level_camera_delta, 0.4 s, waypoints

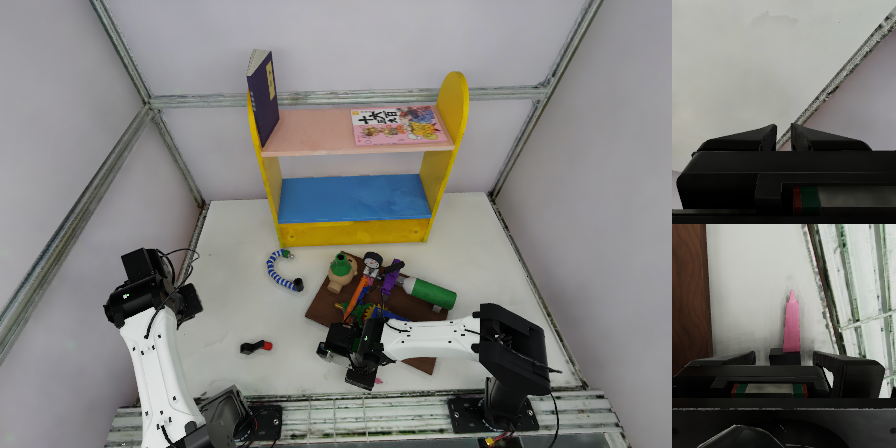R 50 857 228, -8 100 3, -31 1 -95, 56. L -361 660 304, -22 91 34, -86 -2 -50, 11. Camera 877, -1 76 65, 100 2 0

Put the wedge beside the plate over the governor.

R498503500500500500496 L500499501501501501499
